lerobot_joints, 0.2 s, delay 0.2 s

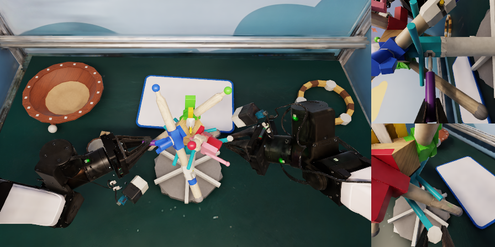R joints 17 74 40 -4 -37 -24, 307 -105 157, 43 76 -49, 87 -50 -1, 15. L joints -15 97 20 75 47 90, 311 94 150, 47 -88 -2, -2 1 -100, 12. Camera 4 10 703, 54 -1 -84, -1 -100 1
{"right_j1.pos": 17.5, "right_j2.pos": 74.2, "right_j3.pos": 40.3, "right_j4.pos": -3.5, "right_j5.pos": -36.8, "right_j6.pos": -24.3, "right_grip.pos": 15, "left_j1.pos": -15.4, "left_j2.pos": 96.7, "left_j3.pos": 20.0, "left_j4.pos": 75.2, "left_j5.pos": 46.6, "left_j6.pos": 90.3, "left_grip.pos": 13}

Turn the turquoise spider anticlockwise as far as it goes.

{"right_j1.pos": 17.5, "right_j2.pos": 74.2, "right_j3.pos": 40.3, "right_j4.pos": -3.5, "right_j5.pos": -36.8, "right_j6.pos": -24.3, "right_grip.pos": 0, "left_j1.pos": -17.4, "left_j2.pos": 96.7, "left_j3.pos": 20.5, "left_j4.pos": 75.0, "left_j5.pos": 44.5, "left_j6.pos": 90.2, "left_grip.pos": 0}
